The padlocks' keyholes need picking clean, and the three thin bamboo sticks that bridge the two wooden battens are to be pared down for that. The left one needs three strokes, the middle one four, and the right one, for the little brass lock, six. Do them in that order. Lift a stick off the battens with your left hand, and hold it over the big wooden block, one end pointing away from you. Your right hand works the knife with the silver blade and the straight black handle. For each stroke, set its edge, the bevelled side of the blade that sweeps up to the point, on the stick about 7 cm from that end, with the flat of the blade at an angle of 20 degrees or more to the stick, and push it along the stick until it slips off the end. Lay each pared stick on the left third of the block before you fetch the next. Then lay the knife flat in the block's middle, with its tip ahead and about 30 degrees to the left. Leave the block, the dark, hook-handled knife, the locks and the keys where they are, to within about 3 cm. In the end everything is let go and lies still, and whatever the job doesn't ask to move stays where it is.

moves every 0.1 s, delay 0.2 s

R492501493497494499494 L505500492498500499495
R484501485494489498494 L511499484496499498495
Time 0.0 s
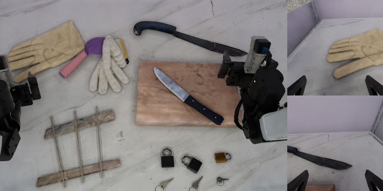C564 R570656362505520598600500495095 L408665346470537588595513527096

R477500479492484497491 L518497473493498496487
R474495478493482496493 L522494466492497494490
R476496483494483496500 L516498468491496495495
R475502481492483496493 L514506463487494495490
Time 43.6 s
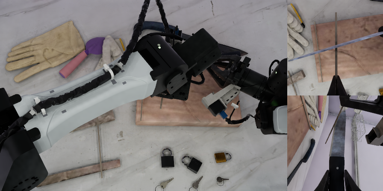C564 R537643348415505553485402485026 L512648331505590543599503483002

R506513527 L500494503
R507513527497501500490 L500495502
R508513528497501500490 L500495501
R508513528496501500490 L500495501
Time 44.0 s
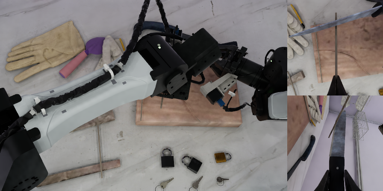C564 R537645357415504553485402483026 L512648331505590544599503484002

R509513528496501500490 L499496501
R508496524496501500490 L499496500
R508478520496500500490 L500497499
R504470499497500500490 L500498498
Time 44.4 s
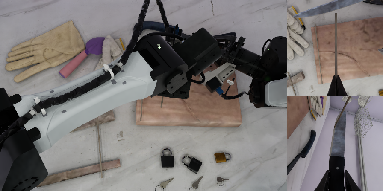C564 R539647365416504553485402485026 L512647332505589545599503484002

R501467479
R498471466
R497485462
R496496465
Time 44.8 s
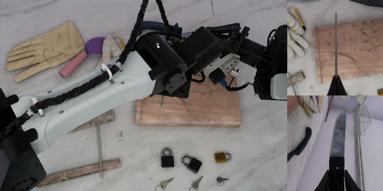C564 R539637363416505554485402485026 L512646332505589546599502484002

R496502469
R497500475
R498496480
R498495486
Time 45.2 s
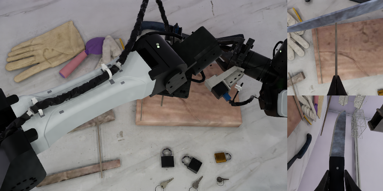C564 R539637352416506554485402488026 L512646332505589546599502484002

R497496488
R497498489
R498498488
R498496489
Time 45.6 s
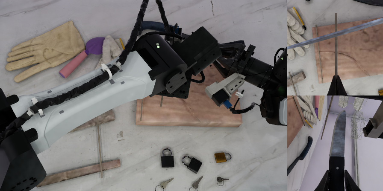C564 R538638348416507553485402489026 L512646332505589545599503484002

R498495489
R498495490503501499490
R499495492
R499495495
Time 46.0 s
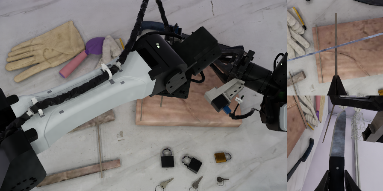C564 R537638345416507553485402489026 L512646332505589545599503484002

R500496497
R500498498
R500498498
R500498498
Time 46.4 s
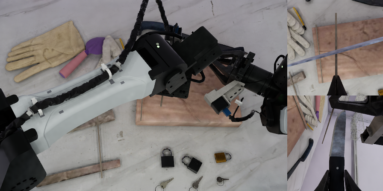C564 R537637345416507554484402488026 L512646332505589545599503484002

R500497498
R499497499
hold
hold
hold
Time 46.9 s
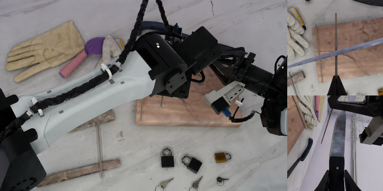C564 R537637344416506554484402487026 L512646332505589545599502484002

hold
R501507499
R501513499
R500520497
R500526497
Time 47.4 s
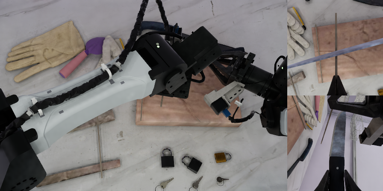C564 R537637344416506554484402486026 L512646332505589545599502484002

R500519500
R501512503
R502514512 L500500503
R504516520497500500490 L500499503
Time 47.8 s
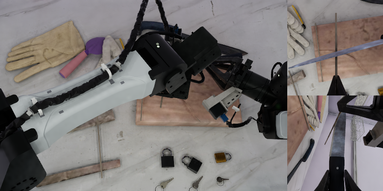C564 R537641343416505554484403484026 L512647331505590544599503483002

R505518528496500500490 L501499503
R505519529496500500490 L501499502
R505519528495499500490 L500499503
R506519528495500500490 L500499503
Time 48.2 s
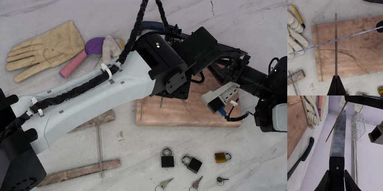C564 R537643350416504554484403483026 L512647331505590544599502483002

R508520529495500500490 L500499503
R509521529494500500490
R509521529494500500490
R509522529494500500490
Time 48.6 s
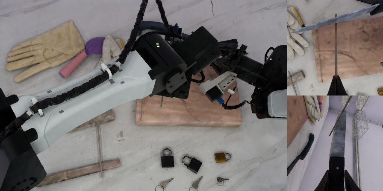C564 R538645358416503554484403481026 L512646332505589545599502484002

R509506525493500501490
R509490522493500501490 L499501499
R505478502495500501490 L499502497
R501474483496500501490 L499502497
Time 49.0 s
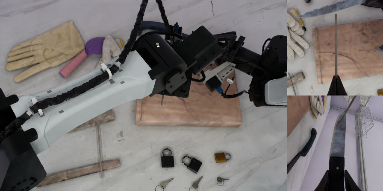C564 R539647366416505554484403484026 L512646332506588546599502484002

R499475470 L499502497
R497485463497499501490 L498502498
R495495461496499501490 L498502498
R494500460495499501490 L499502498
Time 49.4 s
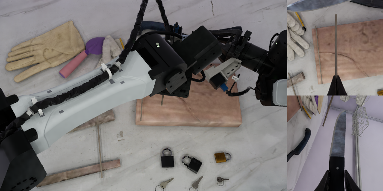C564 R539637359416504554484403483026 L512646332506588546599502484002

R495500465496500501490 L499502497
R495499470 L499502497
R497501483 L499502498
R499502494 L499502498
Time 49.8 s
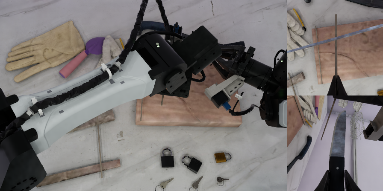C564 R538637346416506554484402485026 L512646332505588546599502484002

L499502498
R501500502 L500501498
R500505500
R500510499
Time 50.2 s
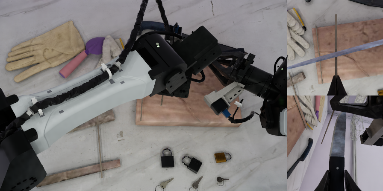C564 R537637344416506554484402486026 L512646332505589546599502484002

R500519497
R499527496
R499522499
R500512502
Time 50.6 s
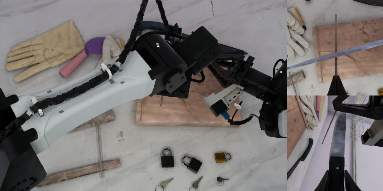C564 R537641343416506554484402487026 L512646332505589545599502484002

R502513511 L501498503
R504516519 L501499503
R505518527497500500490 L501499503
R506519529497500499490 L501498503
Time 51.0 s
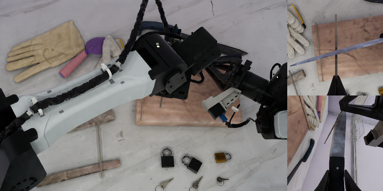C564 R537642345416504554485402484026 L512647331505590544599503483002

R505518528497499499490 L501498504
R506519528496499499490 L501498504
R507520528495500500490 L500498503
R508522528495500500490 L500498502
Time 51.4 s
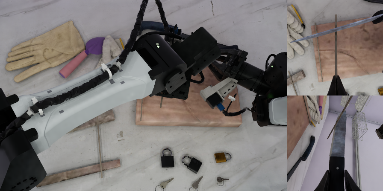C564 R537645354416503554485403482026 L512647331505590544599502484002

R509522528494500500490
R509521528494500500490
R508519519494500500490
R507500516495500500490
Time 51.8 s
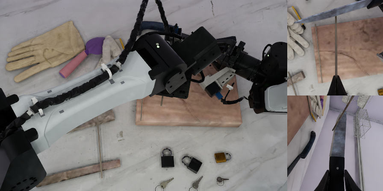C564 R538647363416503554485403482026 L512646332505589545599502484002

R507480516496499500490 L499501498
R507478515 L499501498
R507481510 L499501498
R505492503 L500501497
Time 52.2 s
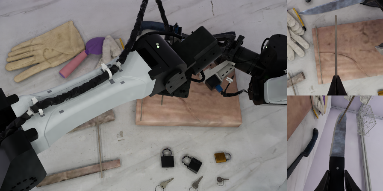C564 R539646368416505554485402486026 L512646332505589546599502484002

R503500500497499500490 L500500497
R503499501 L499500498
R504498501 L499501498
R504497501 L499501498
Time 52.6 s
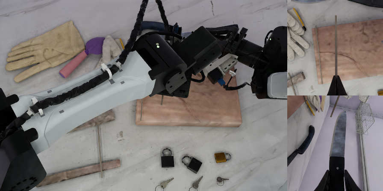C564 R540645368416506554485402487026 L512646332505589546599502484002

R502495501 L500500498
R500495501
R499496500
R499497500
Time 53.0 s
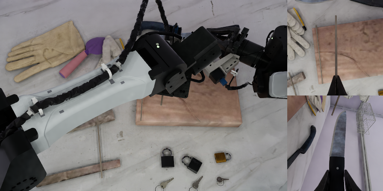C564 R541644369416506554485402488026 L512646332505589546599503484002

hold
hold
hold
hold
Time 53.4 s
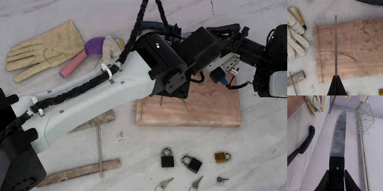C564 R541644369416506554485402487026 L512647332505589545599503484002

L497511503505497499499
L493524506509495498499
L489537510514492498499
L491537515518491497499
L496529520520491495499
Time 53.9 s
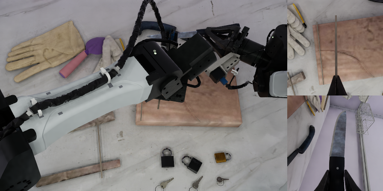C564 R541644369416506554485402487026 L508654331502588547599505486002

L502513518517493494499
L504505517517493493499
L504504514516494494499
L499510510514494496499
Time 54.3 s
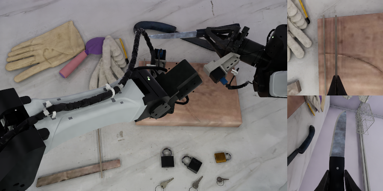C564 R541644369416506554485402487026 L506664334500582557600505493002

L498511508512495497499
L499508508510495497499
L500505507508496498499
L500506505507497499499
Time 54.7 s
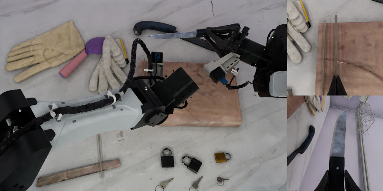C564 R541644369416506554485402487026 L505667336501577564600502497002

L498510503505497500499
L497515501504498501499
L497517500503498502499
L497517500503498502499
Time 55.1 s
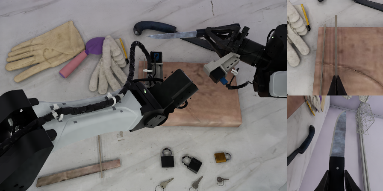C564 R541644369416506554485402487026 L506667337502575567600500498002

L497515499502498502499
L496515499502499503499
L496516498501499503499
L496515498501499503499
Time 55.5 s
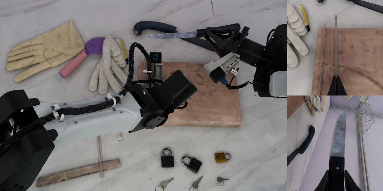C564 R541644369416506554485402487026 L506667338502574567600498498002

L496515499501499503499
L496513499501499503499
L498510499
L499505500
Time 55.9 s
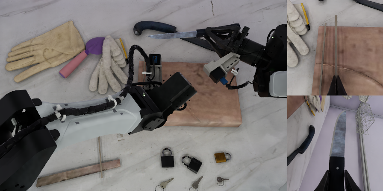C564 R541644369416506554485402487026 L505670337501574568600500499002

hold
hold
hold
hold
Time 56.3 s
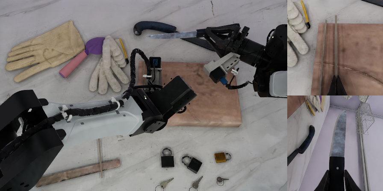C564 R541644369416506554485402487026 L505671337500573568600501499002

hold
L499501499500500501514
L499501499500500500513
L499501499500500500510
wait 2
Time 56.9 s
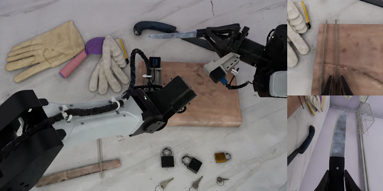C564 R541644369416506554485402487026 L505671337500573568600501499014

hold
L501494500
L501489500
L501480500
L501471500
L495466494499499500500
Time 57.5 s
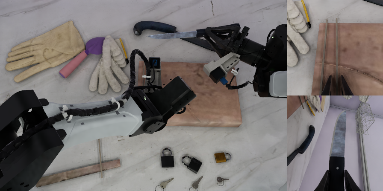C564 R541644369416506554485402487026 L505671337499573568600501499015

L490462488
L481466479499497498500
L474474471498496498500
L468487467496496499500
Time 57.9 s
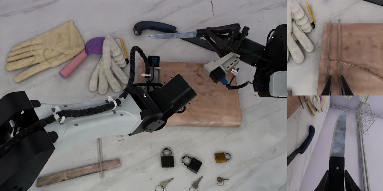C564 R541644369416506554485402487026 L503665334499574567600502500015

L466494465496495500506
L466494466496495500506
L469492467497495499500
L468493467497495498500
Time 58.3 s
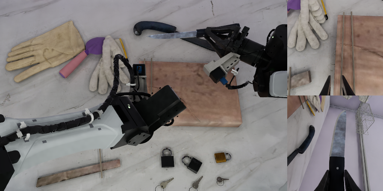C564 R541644369416506554485402487026 L493665324496577564600502504020

L467496467497494499500
L467498468496494499500
L469503470496495500505
L471507472496495500505
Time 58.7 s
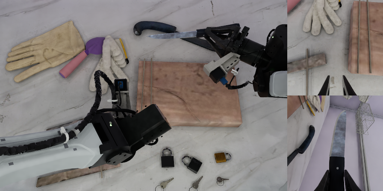C564 R541644369416506554485402487026 L484665313494579562600501508020

L475509475496495500500
L479507479497496500500
L485503485498497499500
L487501488498497499500
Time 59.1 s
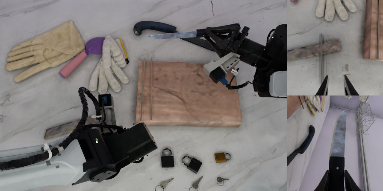C564 R541644369416506554485402487026 L477669306491580559599502512025

L489501490498498499500
L490502490
L490502490498499500500
L492501490
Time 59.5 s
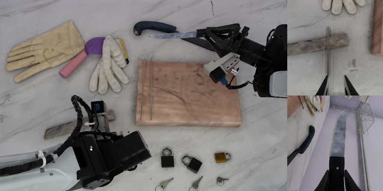C564 R541644369416506554485402487026 L474671303490581558599502514025

L493500491498499499500
L493501491
L494500493
L495499494
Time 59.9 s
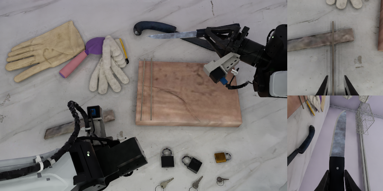C564 R541644369416506554485402487026 L472672301490581558599502515025

L498497496
L499496497
L499496497
L499496497
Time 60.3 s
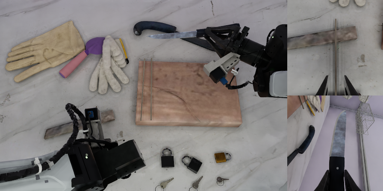C564 R541644369416506554485402487026 L471673300489581557599502515025

L498497497
L498499497
L498501497
L498501498
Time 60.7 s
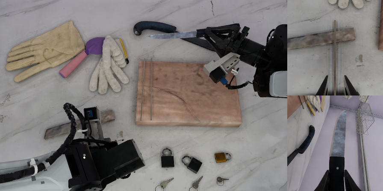C564 R541644369416506554485402487026 L471671300491581558599500515025

hold
hold
hold
hold
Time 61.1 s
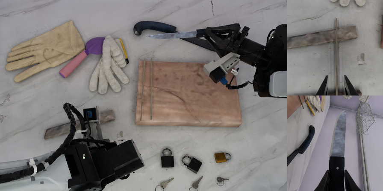C564 R541644369416506554485402487026 L471672299490582556599502515025

hold
L501507501500499500500
L501513501
L502517501
L501518501
L501517501
L502515502
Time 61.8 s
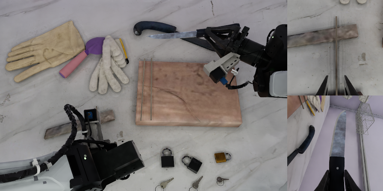C564 R541644369416506554485402487026 L470674299489582556599502515025

L502515501
L501515501
L501515501
L500513501
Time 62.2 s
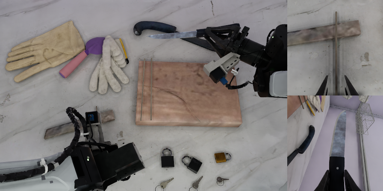C564 R541644369416506554485402487026 L471677299490582556599502515025

L500510501
L500508501
L500507501
L499507501
